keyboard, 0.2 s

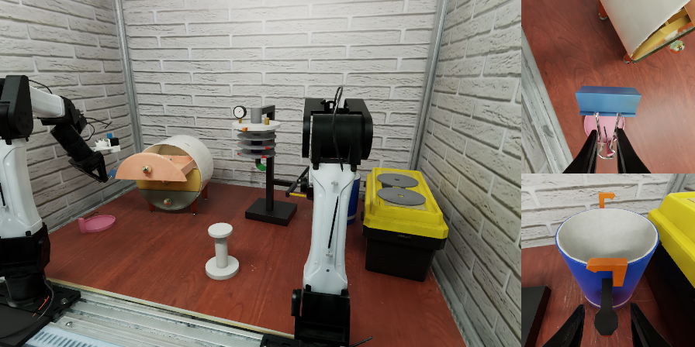R 219 336 793, 42 42 80, 89 0 -46, 45. L -515 307 858, 29 90 31, 81 -7 -58, 19. Camera 462, 0 32 95, 100 0 0

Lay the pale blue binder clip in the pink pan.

R> x1 L> a4 f16 w1 k1 q4 j1 x19
